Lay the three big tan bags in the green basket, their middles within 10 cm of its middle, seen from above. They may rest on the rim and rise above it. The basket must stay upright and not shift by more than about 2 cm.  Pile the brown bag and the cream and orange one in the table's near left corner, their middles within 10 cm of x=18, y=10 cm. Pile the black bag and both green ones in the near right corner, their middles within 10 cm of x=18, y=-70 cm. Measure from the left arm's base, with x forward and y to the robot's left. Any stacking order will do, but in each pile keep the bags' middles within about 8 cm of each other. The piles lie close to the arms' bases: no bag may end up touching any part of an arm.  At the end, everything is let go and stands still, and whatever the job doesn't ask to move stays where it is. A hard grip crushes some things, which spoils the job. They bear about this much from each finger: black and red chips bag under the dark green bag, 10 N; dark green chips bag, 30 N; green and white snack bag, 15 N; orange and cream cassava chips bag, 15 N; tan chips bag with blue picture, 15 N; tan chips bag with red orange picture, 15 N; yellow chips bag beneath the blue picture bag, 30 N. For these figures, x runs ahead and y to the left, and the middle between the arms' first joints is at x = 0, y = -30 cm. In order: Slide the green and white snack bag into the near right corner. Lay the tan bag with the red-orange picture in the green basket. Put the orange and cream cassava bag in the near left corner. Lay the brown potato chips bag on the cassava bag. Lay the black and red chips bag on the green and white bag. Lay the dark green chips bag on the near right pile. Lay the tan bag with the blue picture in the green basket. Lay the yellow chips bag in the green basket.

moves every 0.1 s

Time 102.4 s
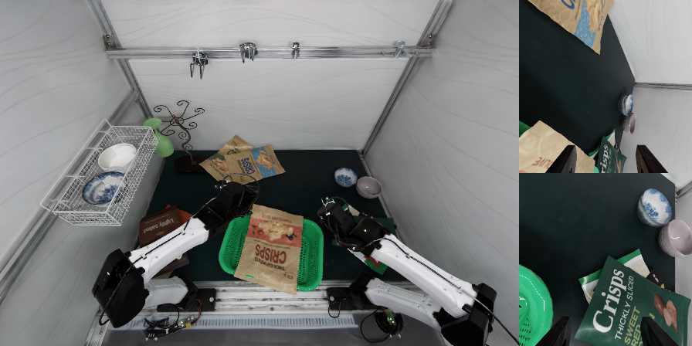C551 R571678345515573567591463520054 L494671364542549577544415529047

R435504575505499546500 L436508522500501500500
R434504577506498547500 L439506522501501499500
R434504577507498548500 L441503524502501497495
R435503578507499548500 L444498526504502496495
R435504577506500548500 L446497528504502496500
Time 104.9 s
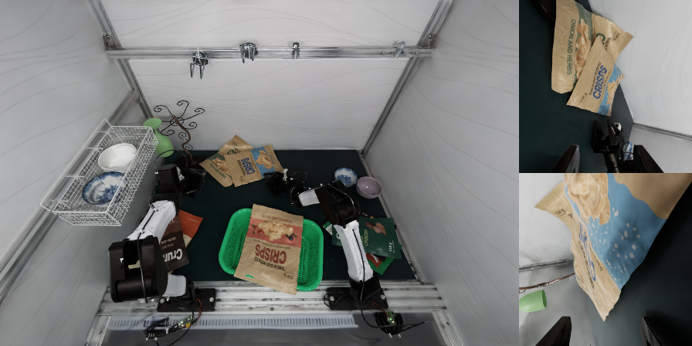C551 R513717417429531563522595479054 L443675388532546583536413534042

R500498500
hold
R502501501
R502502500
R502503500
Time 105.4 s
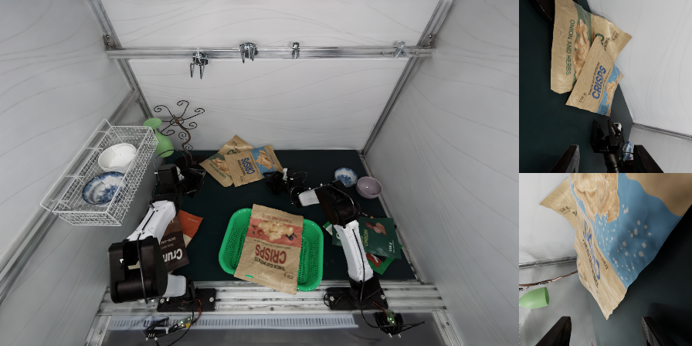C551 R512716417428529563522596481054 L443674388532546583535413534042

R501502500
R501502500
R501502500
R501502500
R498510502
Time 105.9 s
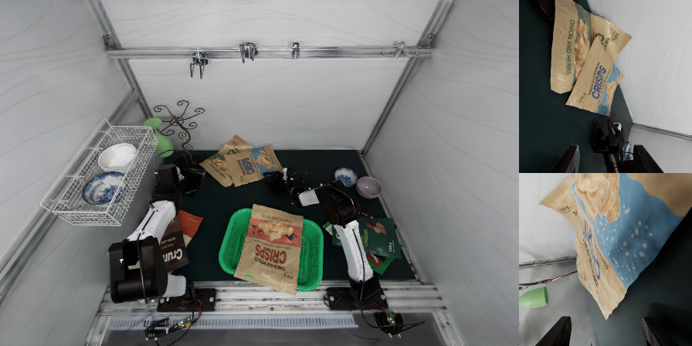C551 R512716417428529563522596481054 L443674388532546583535413534042

R496517504499501499500
R495516508499502500500
R495510510
R495510510498504499500
R495509511497505499500
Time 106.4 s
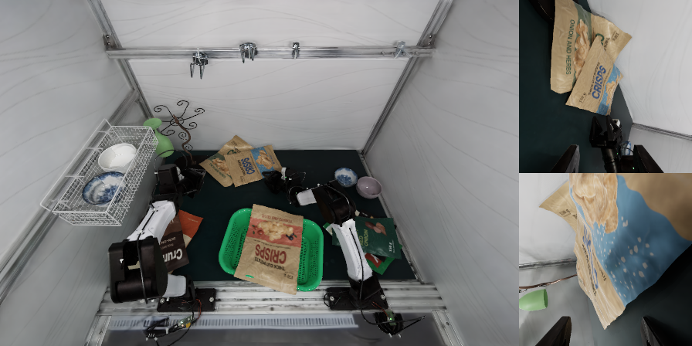C551 R511718420428527564521596484054 L443674388532546583535413534042

R493509515496506499500
R492508518495507499500
R489507521495508499500
R488506521495509499500
R487505521495509499500
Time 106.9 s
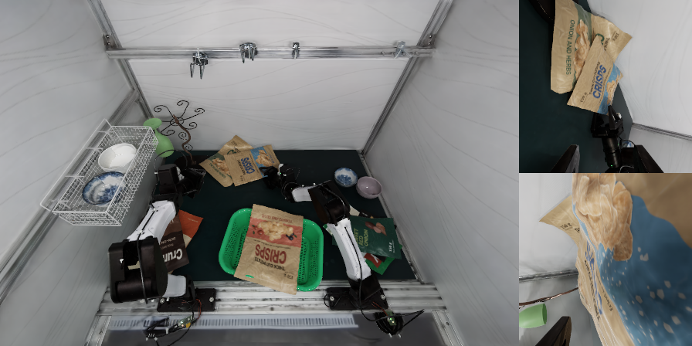C551 R507718428433527569521596482054 L443674388532546583535413534042

R488504519495508499500
R492505513496507500500
R497500507497505499500
R499496502499503499500
R499493499502501497495
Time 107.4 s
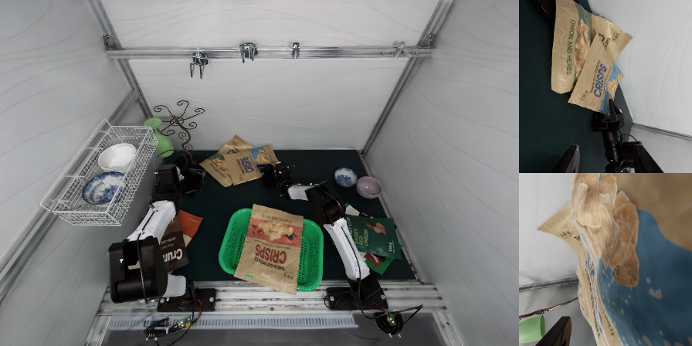C551 R504718432436528571521596481054 L443674388532546583535413534042

R499491497505500496495
R499489496506500495495
R498486495507499496495
R498484496506500497495
R498482496505500499495
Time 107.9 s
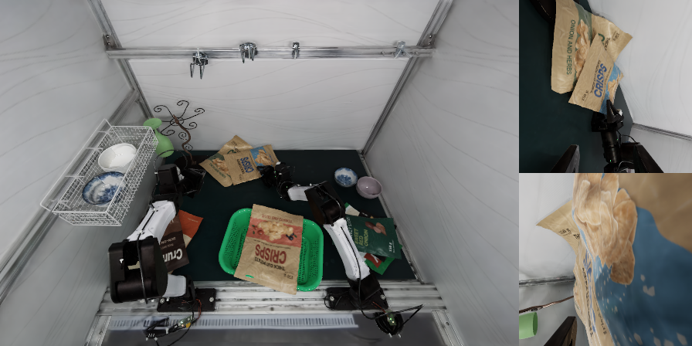C551 R504718431436528572526596486045 L443674388532546583535413535042

R498481497504500499495
R498480497503500500495
R499480498502501500495
R499480498502501500495
R499480498501501500495
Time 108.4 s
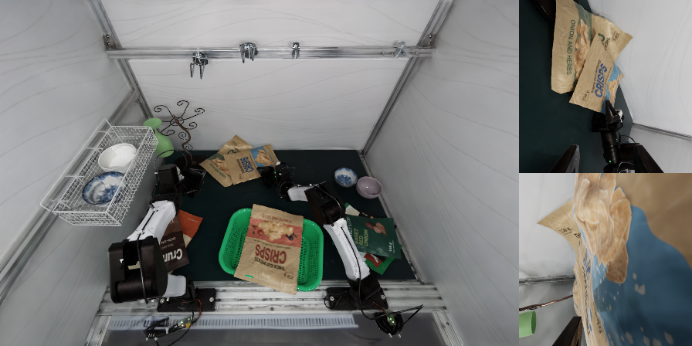C551 R504718431436528572526596487036 L443674388532546583535413535042

R499480498501501500495
R499481498501501500495
R499481498501501500495
R499480499502500501495
R499483500503500501495
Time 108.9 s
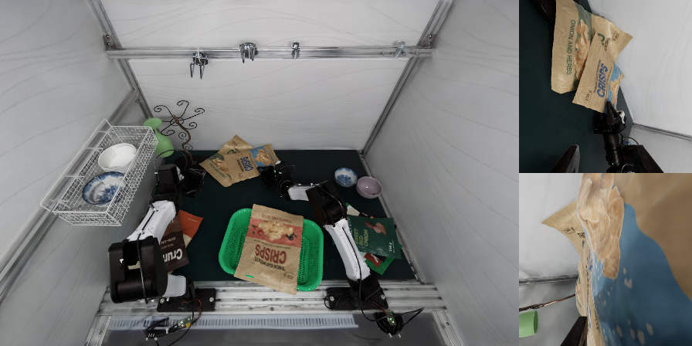C551 R504715430437528572527595487027 L443674388532546583535413535042

R499491501502500501495
R500500500501500500495
R500503500500500500495
R500503500500500500495
R500503500500500500495
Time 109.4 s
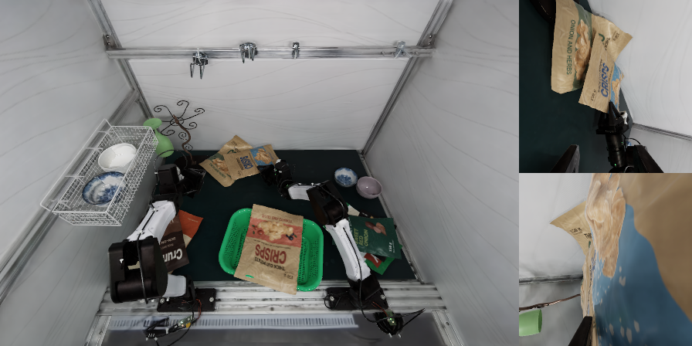C551 R504713431437527573527596488020 L443674388532546583535413535042

R500503500500500500495
R500502500500500500495
R500502500500500500495
R500502500500500500507
R500502500
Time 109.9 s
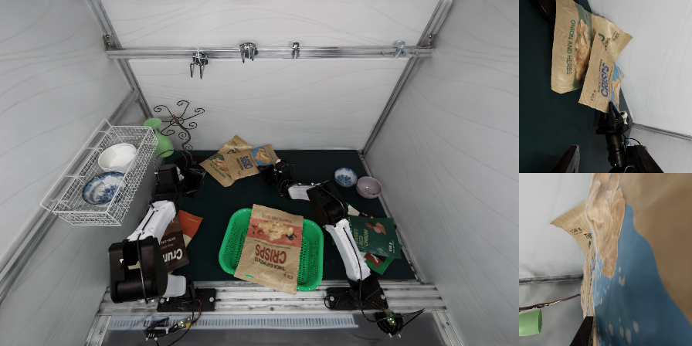C551 R504713431437527573527596488019 L443674388532546583535413535042

R500503500
R500502500
R500502500
R500503500
R500503500
R500502500
R500503500
R500502500
R500503500
R500502500
R500502500
R502499497
R504496495
R506477491502500502500
R508456488504500504500
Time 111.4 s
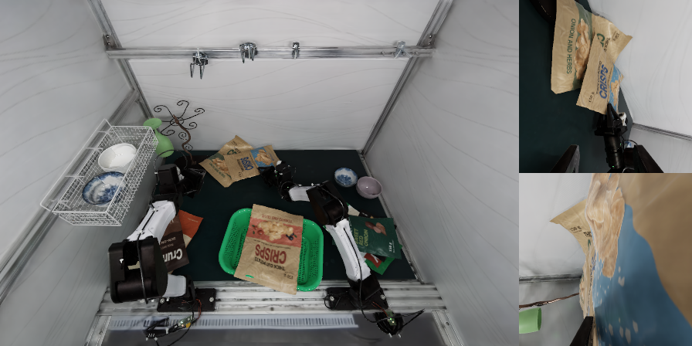C551 R505714428437526573527596489019 L443674388532546583535413534042

R509448481503497503500
R509441477503494503500
R511439467503489503500
R513443457502485502500
R516447448501481500500
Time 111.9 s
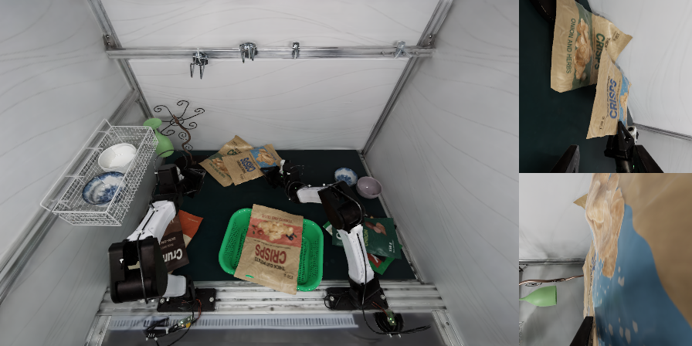C551 R509699415430525567527596491019 L443674388532546583535413534042

R520449445501479499500
R522452440500478499500
R521456437500477498500
R520463433499476498500
R520470430499475498500
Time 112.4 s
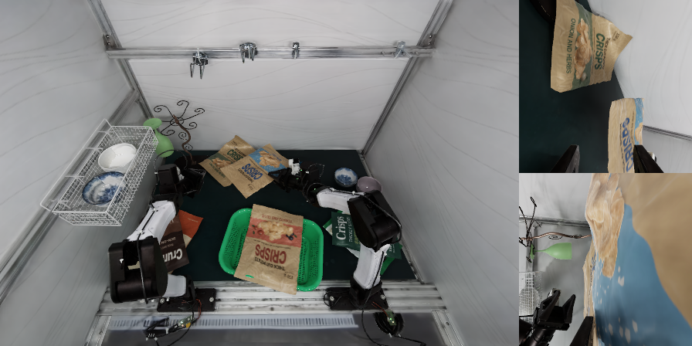C551 R517683394416525549529596500019 L443674388532546583535413534042

R521476428498475498500
R521480426497475498500
R521483425497475498500
R521486423498474499500
R522492421497475499500
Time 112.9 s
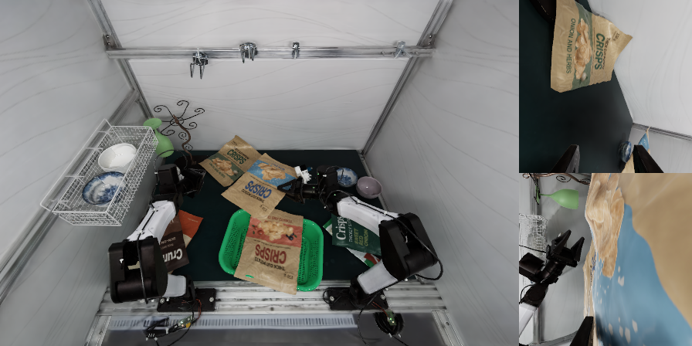C551 R524675370407527525531595510019 L443674388532546583535413534042

R522497419497475499500
R521502418496476500500
R520505417497476501500
R519509419496478501500
R518511422496479502500
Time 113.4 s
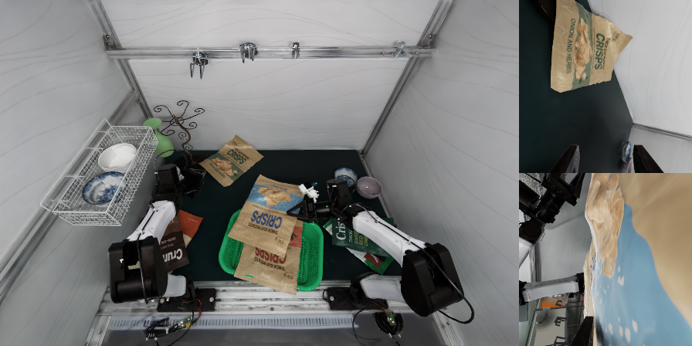C551 R531677343404530501529594520019 L443674388532546583535413534042

R516511431496482503500
R514511439495485503500
R510512458495490503500
R506512473495493504500
R503507483495496503514
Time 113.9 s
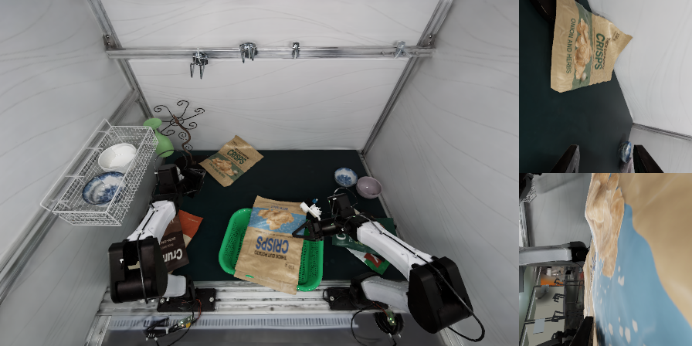C551 R534684328405531489527593523021 L443674388532546583535413534042

R501502488496497502509
R499498490497498499516
R498499491497498495510
R497502490498499490518
R496504491498500486512
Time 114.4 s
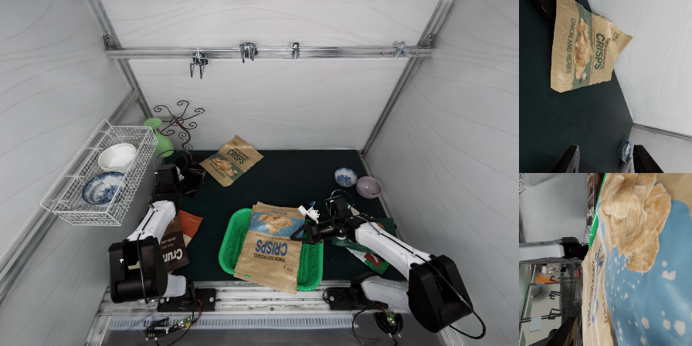C551 R533687327408536487532591525047 L443674388532546583535413534042

R497505494499501484506
R499507496498502483500
R511505498497503484500
R522503500496503485500
R535497500496502489500
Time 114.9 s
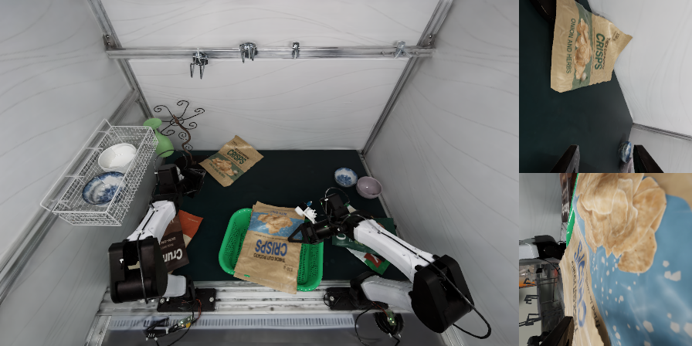C551 R534689328416553490548583528050 L443674388532546583535413534042

R543494499495501493500
R545482495494499496500
R542470490494496498500
R539456488494495500500
R537450485493495502500
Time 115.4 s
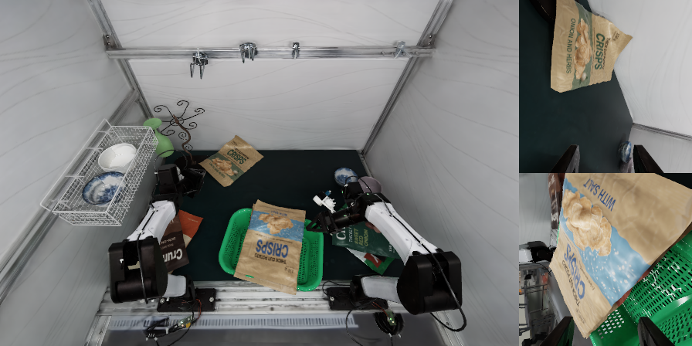C551 R551681335419559495555578529050 L443674388532546583535413534042

R524462480491495502500
R511476474489495502500
R501487472489496503500
R499489478490498503500
R499489483491500503500
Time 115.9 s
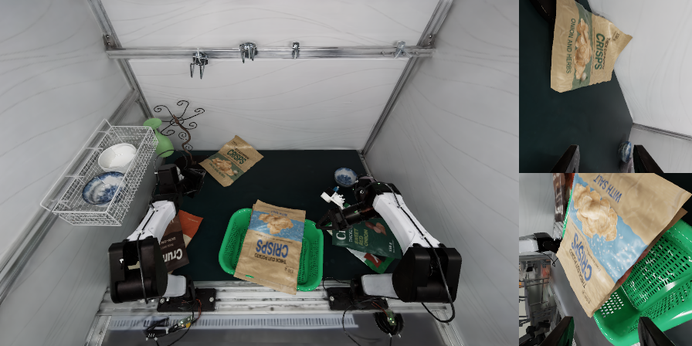C551 R556676333419559491554579531050 L443674388532546583535413534042

R499489485491501502500
R498490487492501502500
R498491490494501502500
R498492492495501502500
R498494494497501502500
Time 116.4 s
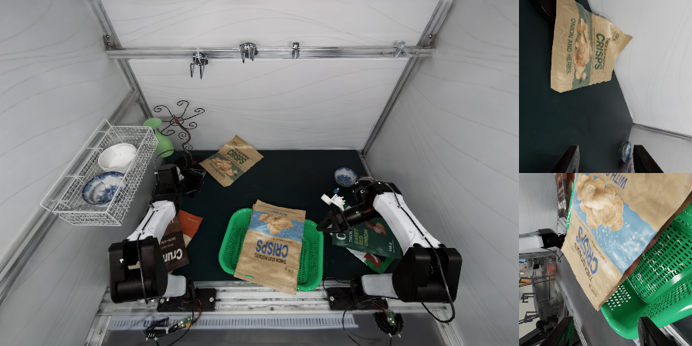C551 R556675330419557487553581526050 L443674388532546583535413534042

R498495497
R499497499
hold
hold
hold
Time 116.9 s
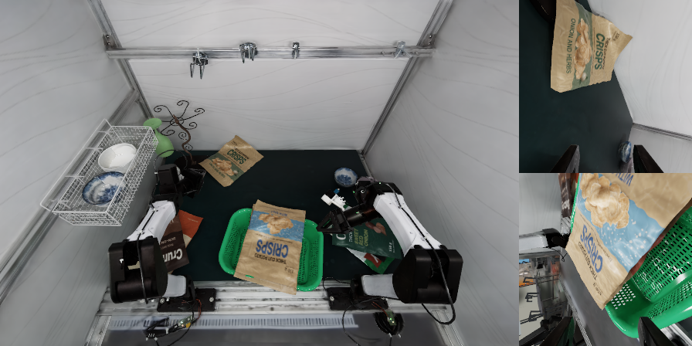C551 R556674330418556487552582525050 L443674388532546583535413534042

hold
R499490497502502500500 L500514512500497499500
R497479493504504501500 L499528523500493498500
R495470490502505500500 L496548540500490496500
R494467488497506499500 L491564549500487494500
R496480492493504499500 L483568554502487492500
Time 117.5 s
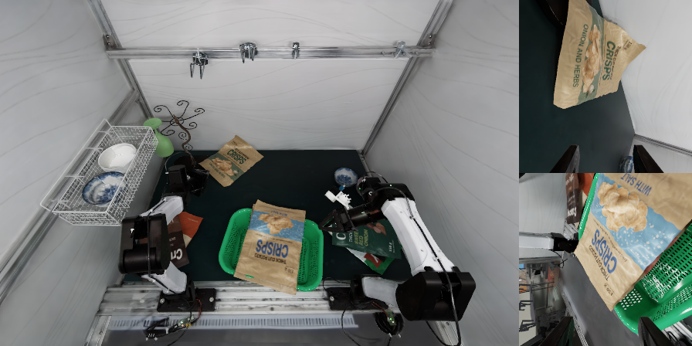C551 R555664327418557494553580528050 L444690399528547583530413540042

R497493494492503499500 L478562555505488491500
R499502497493502499500 L477548552509489490504
R499503498495501500500 L477533552513490490500
R500503499497500500500 L479518542514490492500
R500503499 L483512533513491493500
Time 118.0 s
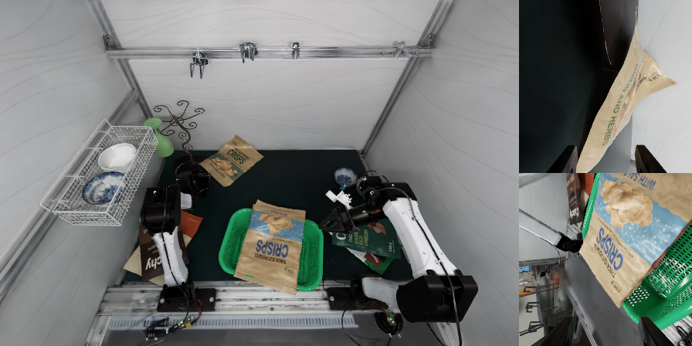C551 R554662326418557494554581523050 L438713416523543587516410540045

R500503500 L489504519509494495500
R500503500 L491500511507496497500
R500503500 L493499506504497498500
R500502500 L493502504503497499500
L493505502
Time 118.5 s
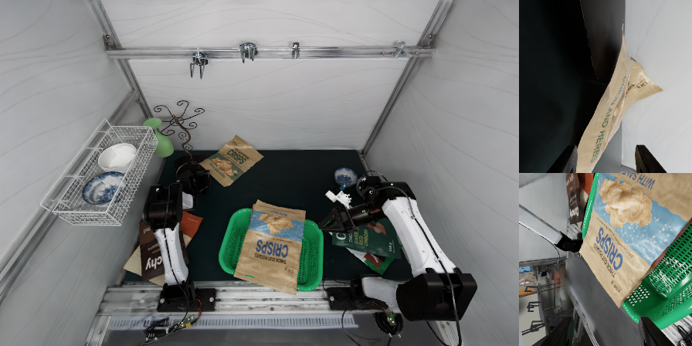C551 R554663326418556493554581522050 L438712420522535591512407534045

L494507501
L495508500
L496507500
L498504500
hold
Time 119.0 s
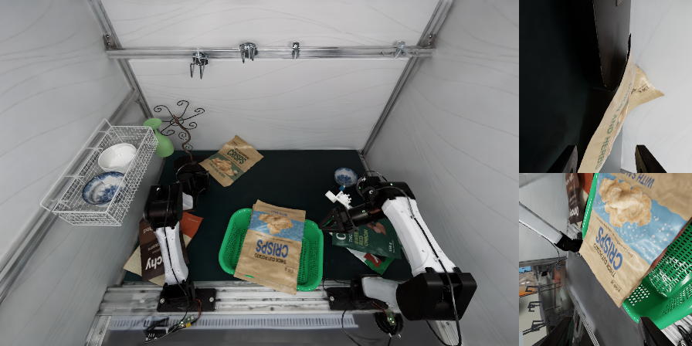C551 R554663326418556493554581521050 L436714420520535591511406534045

hold
hold
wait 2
L496507501499501500500
L492514503
L495514506
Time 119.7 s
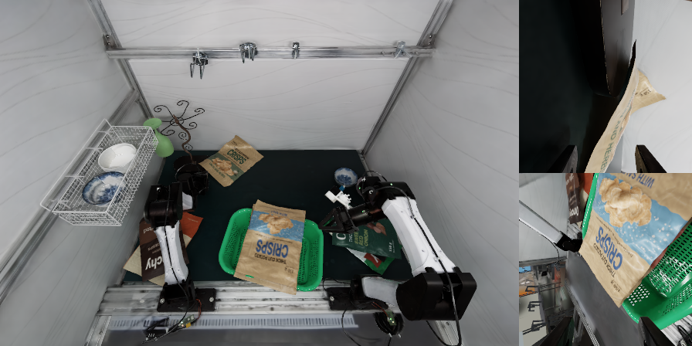C551 R554663326418556493554581522050 L434716421519536591510407535045

L501509506
L509501508501503501500
L512501509500503501500
L514501512
L518503514
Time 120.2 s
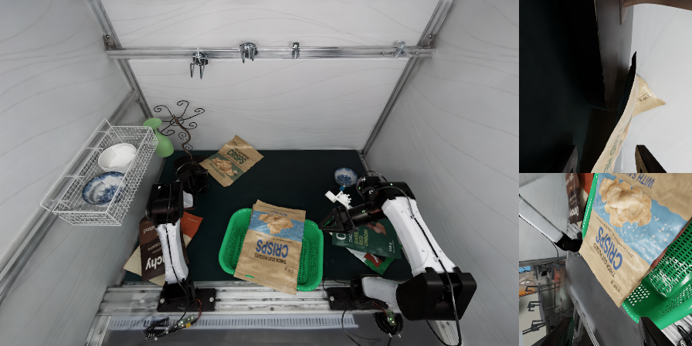C551 R554663326418556493554581522050 L434716425519533592511406532045

L521505515498502500500
L520507515497501500500
L518508513496501499500
L516508512496500499500
L512503505497501501500
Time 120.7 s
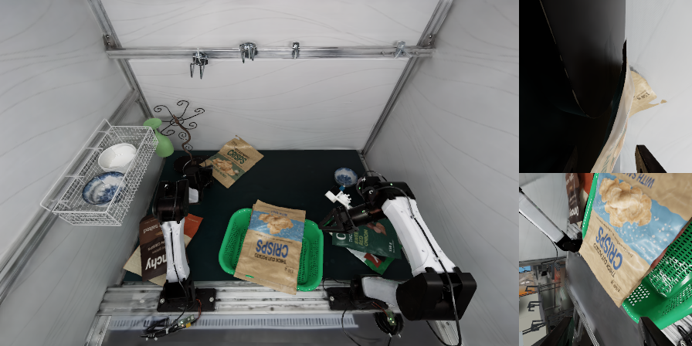C551 R554663326418556493554581522050 L440716432520533592511406531045

L509499499499501503500
L508493494502503506495
L508486491505504509495
L509478488509505512492
L510468488512506514492
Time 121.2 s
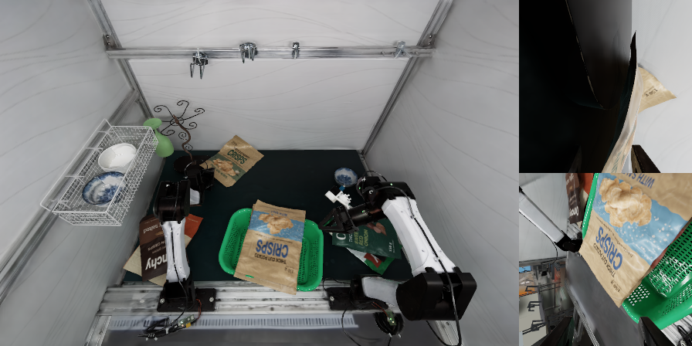C551 R554663326418556493554581522050 L441718429520534592518406530037

L510455491516506516492
L510449494519506517492
L510450495519506517492
L510453496518506516492
L510458496516505515492
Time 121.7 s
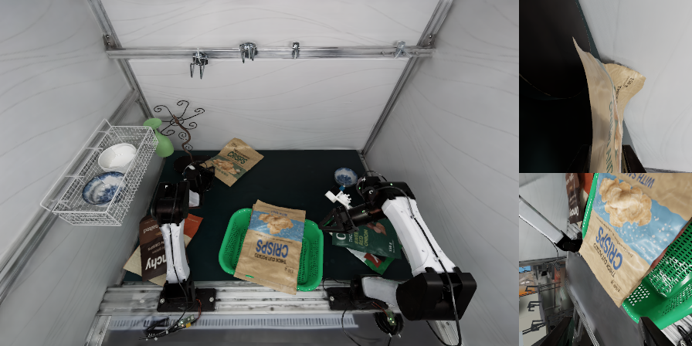C551 R554663326418556493554581522050 L443709427521523595535407515022

L509461496515504513492
L509465497513504511492
L509468497511503509493
L508469497509502507494
L508470497508502505495
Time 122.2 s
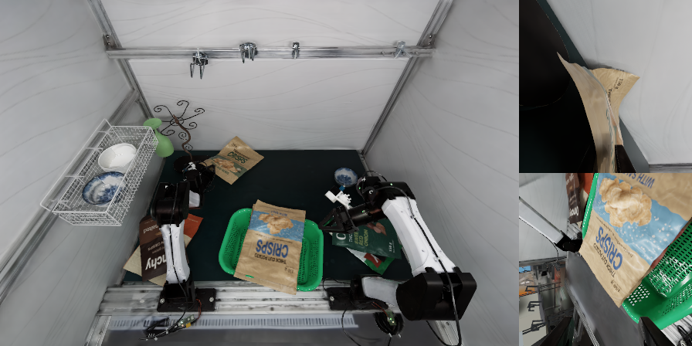C551 R554663326418556493554581522050 L443705427521517596543410506012

L507468496507502503495
L505465495508502502495
L502456491509502502500
L499449488510502501506
L497443485512502501500
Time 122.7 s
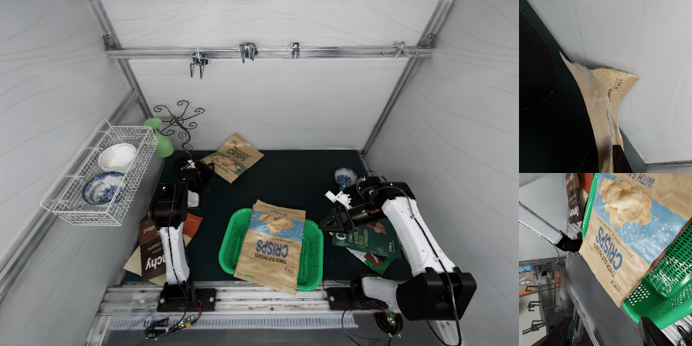C551 R554663326418556493554581522050 L444698426521513597544410502009

L495441483512502500500
L495454486510502500500
L499467490507502500500
L503479493505502500500
L506485493503503500500
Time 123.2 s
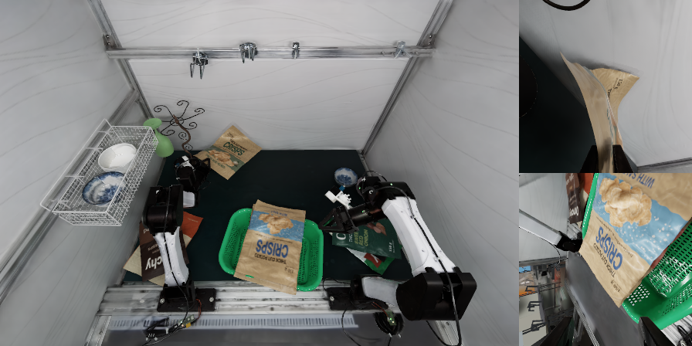C551 R554663326418556493554581522050 L441689424521506598544410497010

L506485494503503500500
L506484494503503500500
L505484495503502500500
L503487497503501500500
L502493499
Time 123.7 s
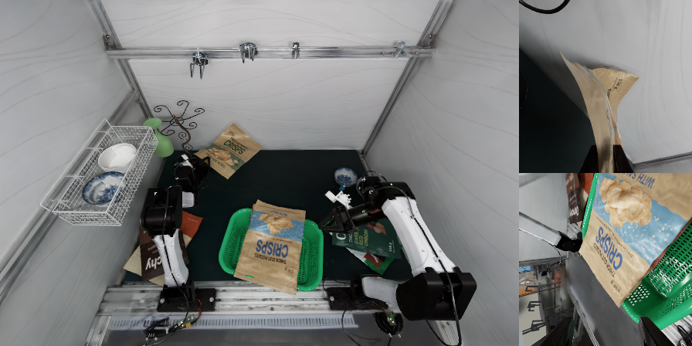C551 R554663326418556493554581522050 L442685422522503597544410493010

hold
L501503500
L500502500
hold
hold
L500502500
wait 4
L505506490500501499500
L511512481501503498500
L519507466501505498500
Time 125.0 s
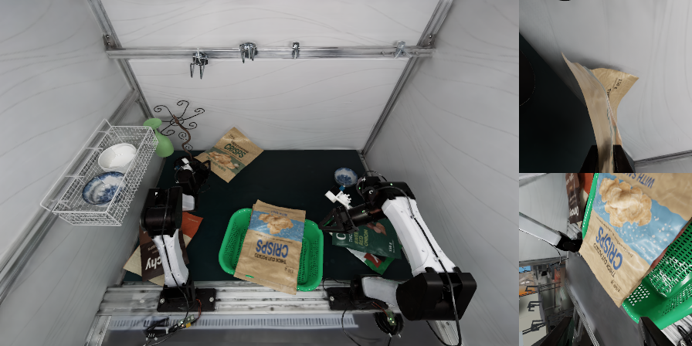C551 R554663326418556493554581522050 L443690418523506597543410495010

L527494458503508498500
L533474451505510498500
L535460449506511498500
L534457448505512498500
L533462447502512498500
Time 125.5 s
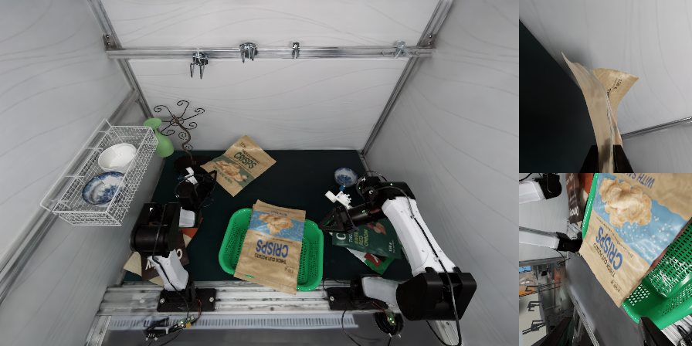C551 R554663326418556493554581522050 L454680397534502594539409487010

L532474446497513499500
L532483446493513499500
L531490445491514500500
L530495444490514501500
L529502442489515502500
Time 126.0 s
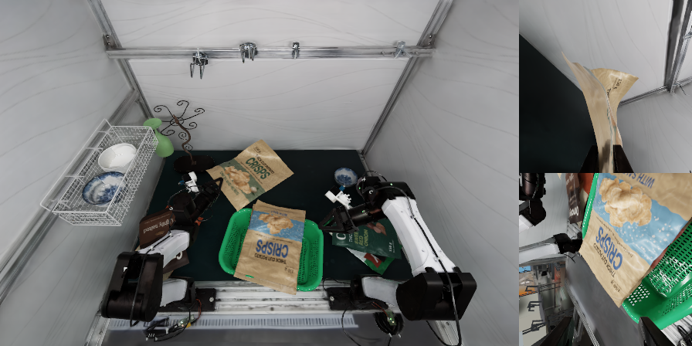C551 R554663326418556493554581522050 L466665373550498587535409478010

L529506441488515503500
L528512440487516503500
L528516439487516504500
L526524438488517505500
L525529437488517506500
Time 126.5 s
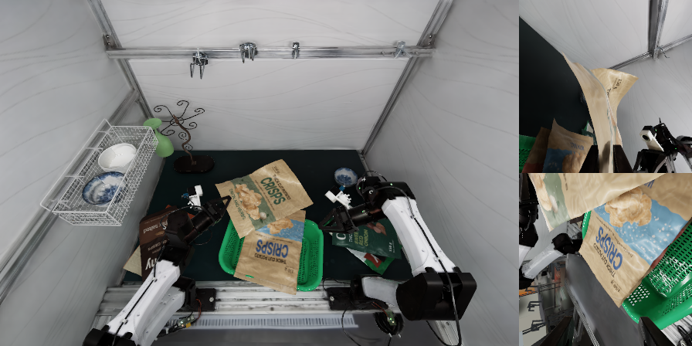C551 R554663326418556493554581522050 L476660347567499574531409472010

L521535440489517507500
L519537444490516507500
L515538453491514507500
L513539461491512507500
L507537478492507506500
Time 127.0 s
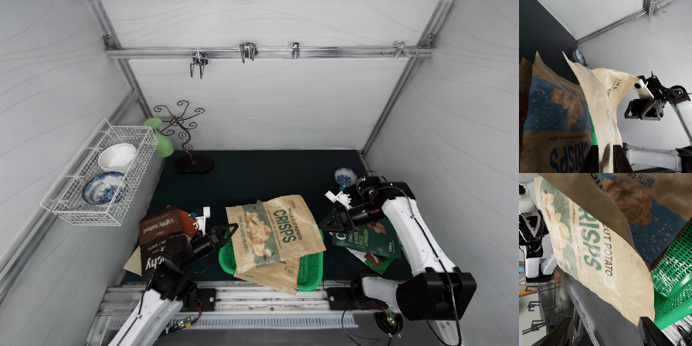C551 R554663326418556493554581522050 L483666325581502558526409467010

L503535491494503505500
L501527499494500506514
L501517500496499505511
L502509499495499508521
L503510500493499511514
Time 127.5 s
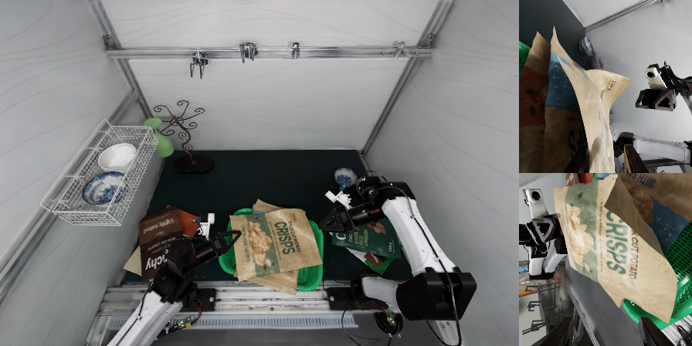C551 R554663326418556493554581522050 L484674323582510556530409472031

L504515501490498516522
L505518503488498520515
L503525504487498521508
L500529506487497522500
L488523499489497520500
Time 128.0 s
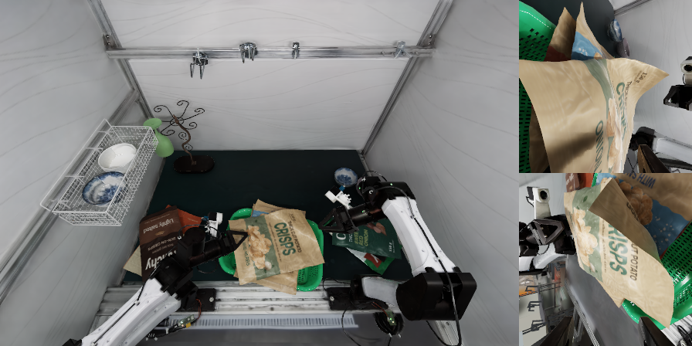C551 R554663326418556493554581522050 L487680323578535552548413486049

L478514491490497519500
L467503481494499513500
L460500475496499510500
L459493472495499508500
L466485469493502506500
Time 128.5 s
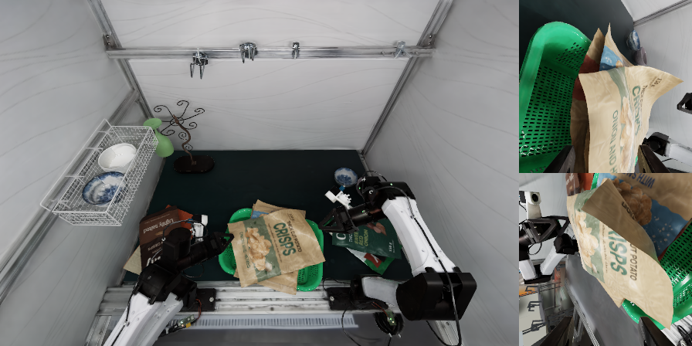C551 R554663326418556493554581522050 L473677320568543559557418493049

L470473474492499504500
L473466478493496503500
L489481479492501501500
L502496480492507500500
L511508480492511499500
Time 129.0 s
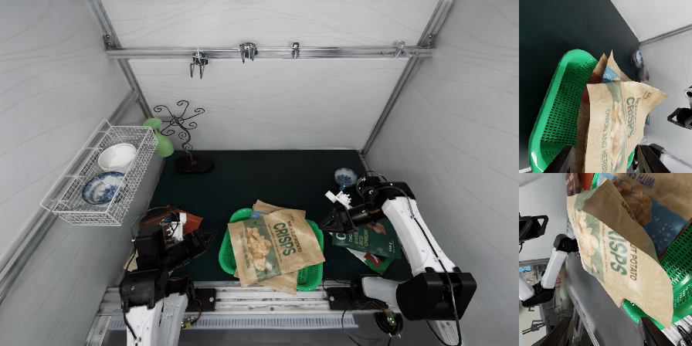C551 R554663326418556493554581522050 L463666318560546566561421500049

L509506485493508499500
L506503491495505499500
L504502493495504499500
L503500495497503499500
L502499497
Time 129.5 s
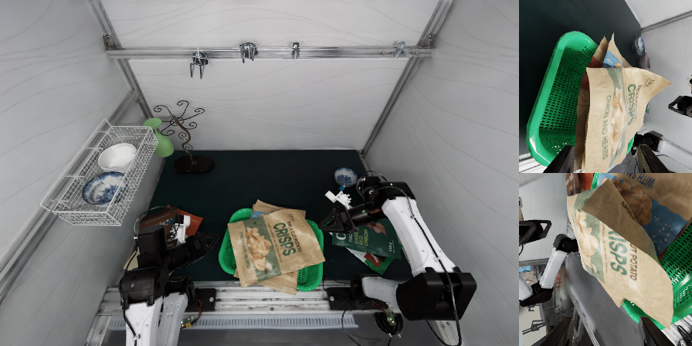C551 R554663326418556493554581522050 L465667315564549559560420500049

L501499498
hold
hold
hold
hold
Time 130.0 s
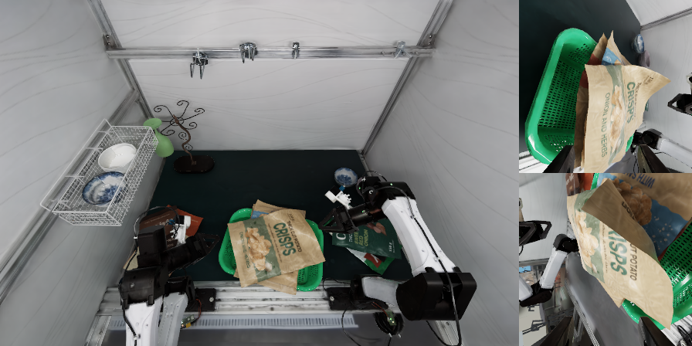C551 R554663326418556493554581522050 L465667314565549559560420500049

hold
hold
hold
hold
hold
